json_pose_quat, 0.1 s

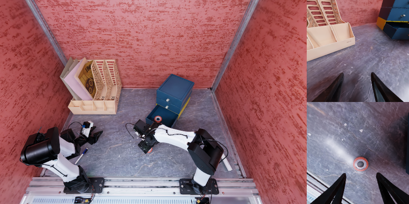R 207 -29 71, 14 16 -98, 74 -67 0, 66. L 314 307 54, 79 -50 -36, -53 -85 2, 59. Camera -124 -67 881, 64 1 -77, 1 -100 0
{"right": {"position": [0.207, -0.029, 0.071], "rotation": [0.043, -0.908, -0.405, -0.097], "gripper": 0.066}, "left": {"position": [0.314, 0.307, 0.054], "rotation": [0.162, 0.793, -0.222, 0.544], "gripper": 0.059}}

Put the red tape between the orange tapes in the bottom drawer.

{"right": {"position": [0.213, -0.024, 0.049], "rotation": [0.050, -0.907, -0.404, -0.106], "gripper": 0.075}, "left": {"position": [0.314, 0.307, 0.053], "gripper": 0.060}}
